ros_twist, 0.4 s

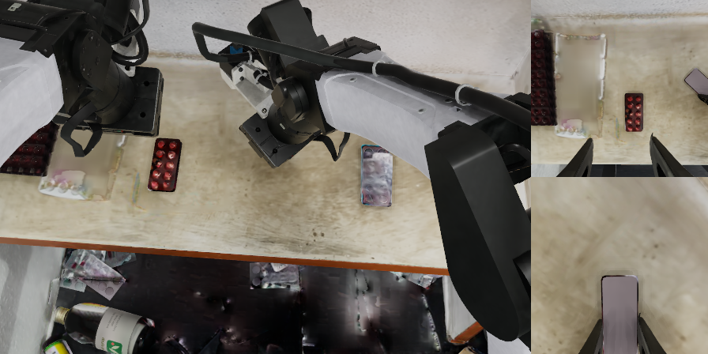R 378 31 15, 23 27 -93, 74 -67 -1, 29. L 340 190 120, 34 1 -94, -1 -100 -1, 50. Camera 1 3 700, 43 4 -90, 8 -100 -1

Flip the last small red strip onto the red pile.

right_twist: {linear: {x: -0.007, y: -0.003, z: 0.093}, angular: {x: 0.25, y: 0.14, z: -0.15}}
right_gripper: {position: 0.000}
left_twist: {linear: {x: 0.014, y: -0.045, z: 0.012}, angular: {x: -0.56, y: 0.06, z: 0.03}}
left_gripper: {position: 0.060}
